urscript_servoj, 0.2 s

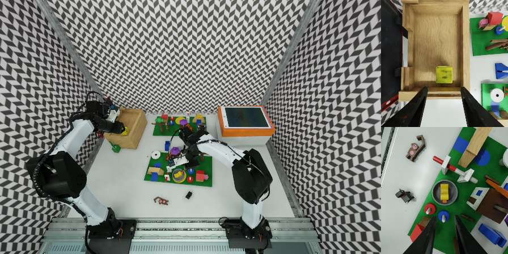R joints 39 110 86 -59 -21 -73, 259 -17 96, -14 34 -93, 92 39 0, 32. L joints 11 106 93 -47 8 16, 459 366 173, 50 -6 -86, -12 -99 0, 58. Camera -47 -54 795, 64 1 -77, 0 -100 -1
servoj([0.6740, 1.9206, 1.5026, -1.0359, -0.3590, -1.2795]) # right
rq_move(167) # right
servoj([0.1897, 1.8470, 1.6190, -0.8158, 0.1407, 0.2722]) # left
rq_move(94) # left

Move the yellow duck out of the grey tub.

servoj([0.6793, 1.9420, 1.5168, -1.0424, -0.3766, -1.2984]) # right
rq_move(92) # left
